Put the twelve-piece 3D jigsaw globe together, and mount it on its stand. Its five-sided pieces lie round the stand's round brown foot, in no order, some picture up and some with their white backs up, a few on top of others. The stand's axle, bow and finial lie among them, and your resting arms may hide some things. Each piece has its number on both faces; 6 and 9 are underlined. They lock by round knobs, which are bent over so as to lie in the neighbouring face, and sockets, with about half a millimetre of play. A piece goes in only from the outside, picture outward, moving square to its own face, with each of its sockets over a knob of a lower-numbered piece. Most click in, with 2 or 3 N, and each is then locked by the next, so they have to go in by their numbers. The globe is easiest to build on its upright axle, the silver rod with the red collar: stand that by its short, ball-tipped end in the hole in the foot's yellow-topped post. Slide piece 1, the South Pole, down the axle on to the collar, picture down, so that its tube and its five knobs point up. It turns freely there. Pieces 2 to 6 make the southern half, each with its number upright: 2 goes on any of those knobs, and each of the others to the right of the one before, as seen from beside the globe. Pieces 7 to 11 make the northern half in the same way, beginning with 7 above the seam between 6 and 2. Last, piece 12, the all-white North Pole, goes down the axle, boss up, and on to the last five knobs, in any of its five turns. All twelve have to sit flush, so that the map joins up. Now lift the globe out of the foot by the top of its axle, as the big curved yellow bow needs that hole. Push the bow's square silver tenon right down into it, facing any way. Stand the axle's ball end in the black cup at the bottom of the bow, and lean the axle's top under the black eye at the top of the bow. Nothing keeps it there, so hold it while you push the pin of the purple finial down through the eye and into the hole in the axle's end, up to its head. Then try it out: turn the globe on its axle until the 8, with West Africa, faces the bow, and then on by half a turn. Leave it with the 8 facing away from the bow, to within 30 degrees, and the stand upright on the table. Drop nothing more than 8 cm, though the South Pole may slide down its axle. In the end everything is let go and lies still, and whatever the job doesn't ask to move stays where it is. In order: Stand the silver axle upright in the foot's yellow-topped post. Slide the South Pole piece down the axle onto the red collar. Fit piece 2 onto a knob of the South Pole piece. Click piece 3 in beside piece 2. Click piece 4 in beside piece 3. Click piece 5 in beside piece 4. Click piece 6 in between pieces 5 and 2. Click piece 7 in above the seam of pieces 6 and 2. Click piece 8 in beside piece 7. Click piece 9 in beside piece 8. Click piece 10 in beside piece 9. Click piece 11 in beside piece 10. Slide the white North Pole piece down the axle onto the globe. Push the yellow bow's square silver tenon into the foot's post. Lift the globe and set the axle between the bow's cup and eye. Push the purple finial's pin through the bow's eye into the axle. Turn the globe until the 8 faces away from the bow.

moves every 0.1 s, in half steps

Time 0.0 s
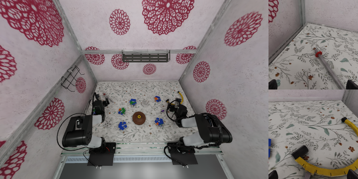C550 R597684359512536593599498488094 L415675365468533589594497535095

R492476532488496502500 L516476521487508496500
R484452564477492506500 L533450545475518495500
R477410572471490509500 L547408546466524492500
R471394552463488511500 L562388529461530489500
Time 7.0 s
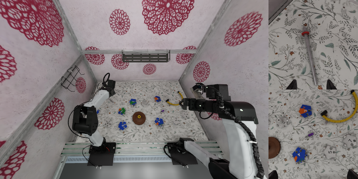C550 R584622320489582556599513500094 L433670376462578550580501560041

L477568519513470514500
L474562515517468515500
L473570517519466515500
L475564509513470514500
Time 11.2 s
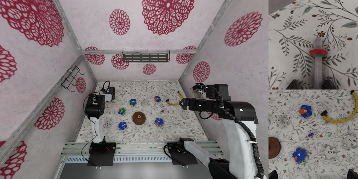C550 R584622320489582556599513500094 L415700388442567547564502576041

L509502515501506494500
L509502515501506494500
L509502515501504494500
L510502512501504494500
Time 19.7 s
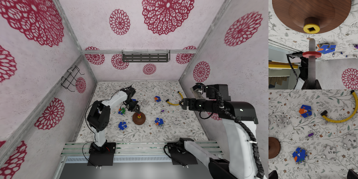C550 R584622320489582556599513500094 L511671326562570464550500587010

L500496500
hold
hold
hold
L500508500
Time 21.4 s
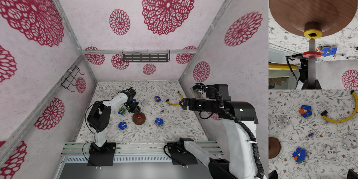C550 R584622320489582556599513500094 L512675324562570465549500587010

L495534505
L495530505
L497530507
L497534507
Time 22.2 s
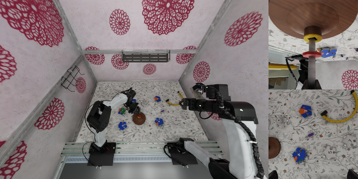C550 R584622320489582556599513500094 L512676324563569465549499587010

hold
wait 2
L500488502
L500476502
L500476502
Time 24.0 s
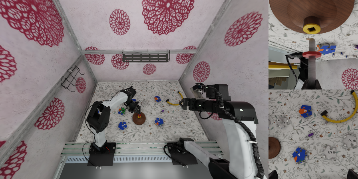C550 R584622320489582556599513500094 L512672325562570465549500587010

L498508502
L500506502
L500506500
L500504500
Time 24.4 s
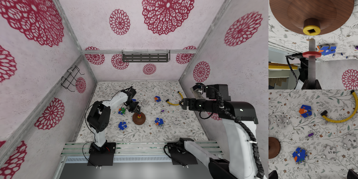C550 R584622320489582556599513500094 L512673325562570465549500587010

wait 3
L498504502500498502491
L495506505
L495508505
L494508503
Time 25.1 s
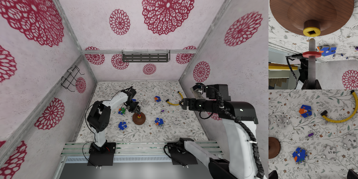C550 R584622320489582556599513500094 L512674325561571465549500587010

L494510503
L494512503
L494516503
L494520503
L494520503
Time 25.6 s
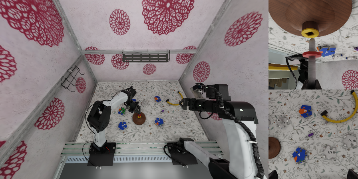C550 R584622320489582556599513500094 L512674325562571465549499587010

L493520503
L492516501
L489514498
L493514493
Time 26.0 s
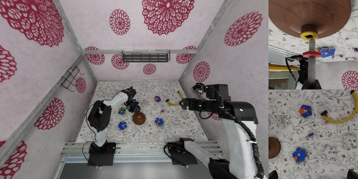C550 R584622320489582556599513500094 L512675326562571465549500587010

L498514488500500502492
L500510492
L504506497
L498508500
L494510503500498502492
L494516503
L494522501
L496522501
L496528499
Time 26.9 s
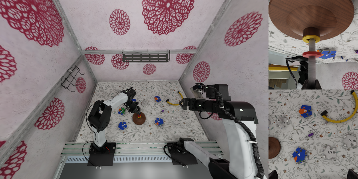C550 R584622320489582556599513500094 L511676325561571465549500587010

L496532499
L496534499
L496536501
L496540501
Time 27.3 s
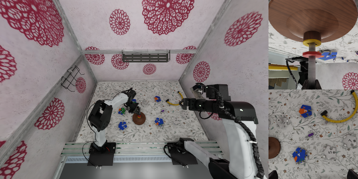C550 R584622320489582556599513500094 L511679325561570464549501587010

L496534501
L496526501
L494520503
L494518501
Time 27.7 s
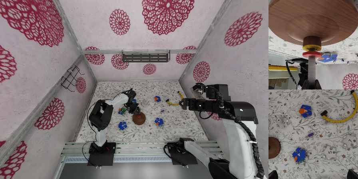C550 R584622320489582556599513500094 L511680325561570464550501587010

L494516501
L494514501
L496510503
L496508503
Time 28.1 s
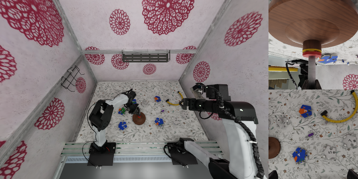C550 R584622320489582556599513500094 L511682325561571465550500587010

L496506503
L496506501
L496504501
L496504501
L496504501
L496502501
L496502501
L496502501
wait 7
L498502502500498500527
L498502502500498500528
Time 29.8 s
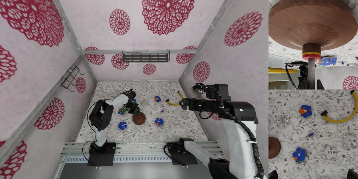C550 R584622320489582556599513500094 L510683326560573467549500587025

L500498500500498498521
L513486492497502493500
L516484489496504491500
L516484489496504491500
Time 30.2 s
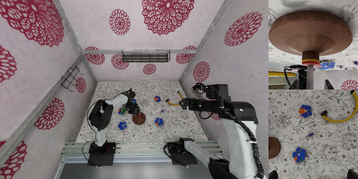C550 R584622320489582556599513500094 L509684327559575468548500588036

L513484492496502491500
R488510525500488498493 L498474500496500491500
R477522549500478498493 L484464511499498492500
R468530569501472496500 L475458517
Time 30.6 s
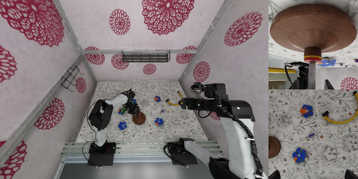C550 R583623322488582556599513503088 L509683326560572466547502588036

R461534576504468497491 L462446527503496495500
R456534581507464497491 L455436529505496495500
R457528575510464498500 L451434523506498497500
R454526570512464498492 L444424519507498497500
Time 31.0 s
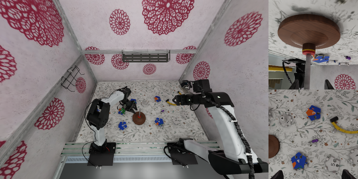C550 R577631334481584551597511519077 L502677332562572469543502590036

R452532568512464498492 L439416513507498495500
R449536565512464498500 L431412511507498495500
R462524548510472498500 L450432503506500497500
R460526548510472500492 L451432497506500497500
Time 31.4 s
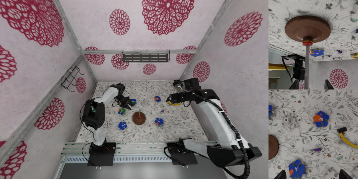C550 R571637342475583549594509534070 L493668336565571473539500592036

R454532547510470500492 L448430492504500497500
R446544551508466500500 L440420493506498497500
R440554550508462499492 L450430495507498497500
R440554550510462500492 L469448487506502497500
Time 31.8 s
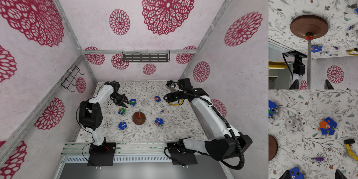C550 R565644348469583546589508545061 L485661338566571476536498593036

R441548546512462500495 L486466482504506497500
R441550542513462502491 L495474485502506500500
R438552538513462502492 L498476490504504499500
R439554532511464502500 L499478492506504499500
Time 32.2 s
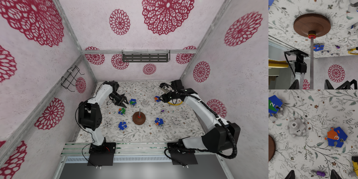C550 R557654354463582542580505560049 L484660336566571475536499593036

R436556526511462502500 L499480492506504499500
R435558524513462502500 L500480492506504499500
R439556520513462502500 L502482491504504499500
R439560513513462502500 L511490494504506499500
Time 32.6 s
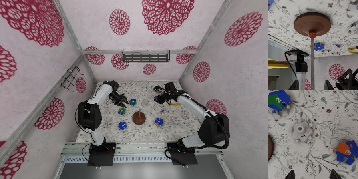C550 R548665357456582537567502574049 L484658336566571475537498593036

R439562511513462504500 L519502494502506500500
R440560507511464504500 L523508494502506500500
R441560513509470504500 L539528493500508500500
R442560517509478504500 L555546492500508502500
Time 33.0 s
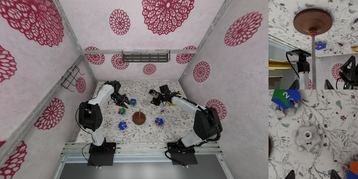C550 R540676359451581533555500583049 L488659334565571473542497591036

R444558519507484505500 L563560488496508503500
R458544514505488505500 L551556492496506503500
R474522511505492505500 L541554500
R487506507503496506500 L535550500496500503500
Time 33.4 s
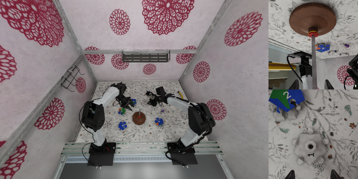C550 R535682361449580532551499586049 L495664332563571470547496588036

R492502501503496504500 L532548496494500503500
R493504497 L531544494494502503500
R495506495 L524542496494500503500
R495506493 L520538496494500503500
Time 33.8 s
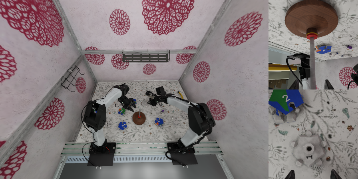C550 R534682362448579533551497586049 L500668331562572468548497587036

R495508493 L518536497494500503500
R497506494 L517536495494500503500
R497504496 L517536495493500503500
R497504496 L515534493493500503500
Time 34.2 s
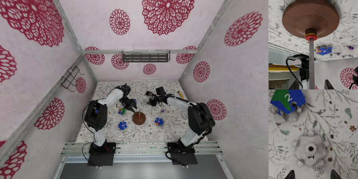C550 R534682361447579532550498587049 L502670330562572467549497587036

L511532496493498503500
L507526497494498503500
L504524497494498503500
L504522497494498503500
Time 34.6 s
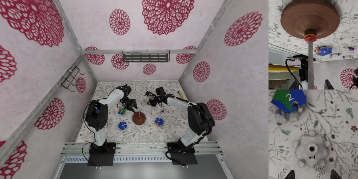C550 R533683361447579532550498587049 L503671330562572467549497587036

L504522497494498503500
L503522495494498503500
L501520496
L502514498
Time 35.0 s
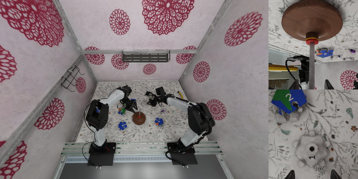C550 R533683361447579532550498587049 L503673330561572466549500587036

L500506502
hold
hold
hold
R487516508498502502500
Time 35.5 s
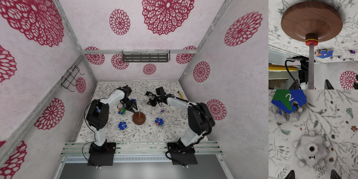C550 R533683361447579532550498587049 L503673330561572466549500587036

R478530514
R471538518
R478522514
R481510518503504506500
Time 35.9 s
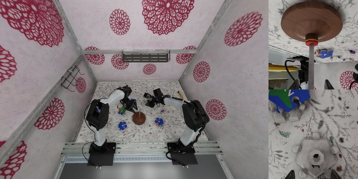C550 R530690361447579529548500588049 L503673330561572466549500587036

R484502521505506505500
R484506521505506503500
R486508515
R491504516
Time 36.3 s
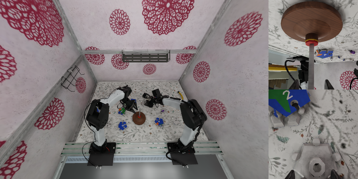C550 R527692363446578530548500588049 L503673330561572466549500587036

R493502518
R493500518
R493502518
R492502520
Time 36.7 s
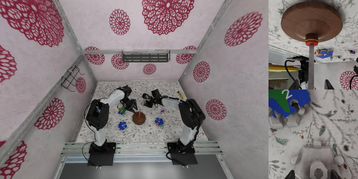C550 R526694363445578529548501588049 L503673330561572466549500587036

R493498520504506501500
R495494519504506501500
R497488519504506501500
R499488518504506499500
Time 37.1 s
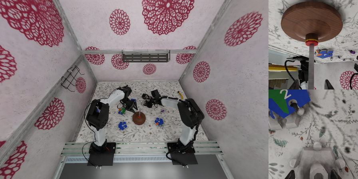C550 R526695363445578530548501588049 L503673330561572466549500587036

R501488516
R499488516
R501490514
R500492510
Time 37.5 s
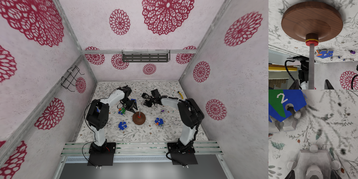C550 R526693365446578532550500587049 L503673330561572466549500587036

R501498504
hold
hold
hold
